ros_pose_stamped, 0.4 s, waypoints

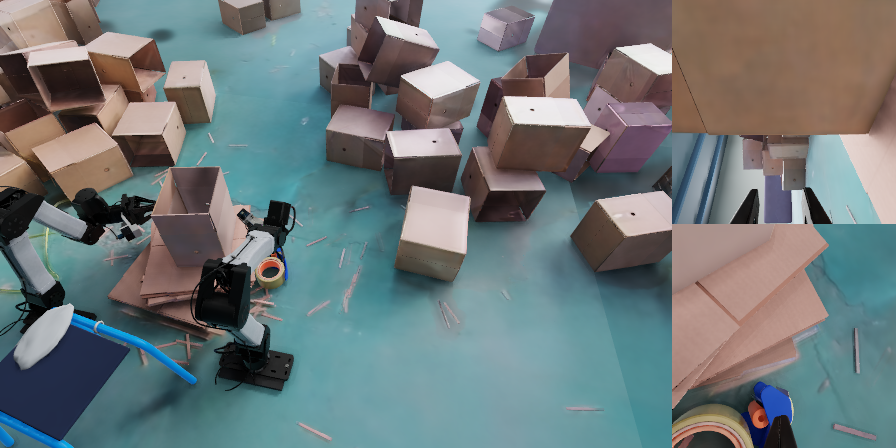R 341 -242 134, 54 41 -74, 82 -47 33, 0. L 358 131 172, 44 -90 0, 0 0 -100, 28. Camera -362 -605 1079, 64 13 -76, 20 -98 1
right_pose: {position: {x: 0.3412, y: -0.2420, z: 0.1338}, orientation: {x: -0.779, y: -0.512, z: -0.360, w: 0.024}}
right_gripper: {position: 0.0000}
left_pose: {position: {x: 0.3580, y: 0.1306, z: 0.1716}, orientation: {x: -0.159, y: 0.690, z: -0.688, w: 0.160}}
left_gripper: {position: 0.0283}

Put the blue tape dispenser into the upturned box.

right_pose: {position: {x: 0.3049, y: -0.2536, z: 0.1176}, orientation: {x: -0.914, y: -0.373, z: -0.157, w: 0.024}}
left_pose: {position: {x: 0.3579, y: 0.1306, z: 0.1718}, orientation: {x: -0.158, y: 0.690, z: -0.688, w: 0.160}}
left_gripper: {position: 0.0284}
